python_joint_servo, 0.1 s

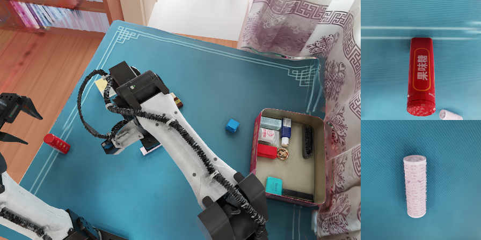R joints 53 139 136 -81 0 -87, 292 165 101, 6 7 -100, 64 76 9, 55. L joints 55 113 97 -92 13 -34, 203 455 132, 1 -37 -93, 100 2 1, 67. Camera 94 18 699, 40 13 -91, 30 -95 0
right.servo_j([0.931, 2.432, 2.365, -1.414, 0.002, -1.510])
right.gripper.move(0.055)
left.servo_j([0.961, 1.969, 1.686, -1.602, 0.227, -0.592])
left.gripper.move(0.067)

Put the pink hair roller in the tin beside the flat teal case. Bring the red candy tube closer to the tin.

right.servo_j([0.934, 2.481, 2.338, -1.375, 0.001, -1.508])
left.servo_j([0.974, 2.046, 1.656, -1.600, 0.294, -0.552])
left.gripper.move(0.068)
